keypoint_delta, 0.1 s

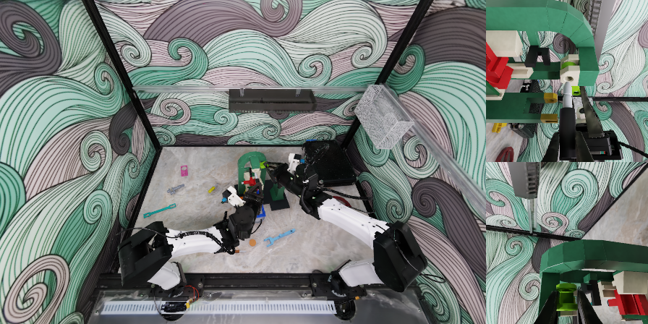R 99 624 507, -63 15 76, 26 97 2, 19. L 60 640 415, 33 0 94, 0 -100 0, 15. Camera 887, 0 76 64, 100 0 0

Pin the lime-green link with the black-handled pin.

R500500500505519501495482500 L500499506503515499503485499
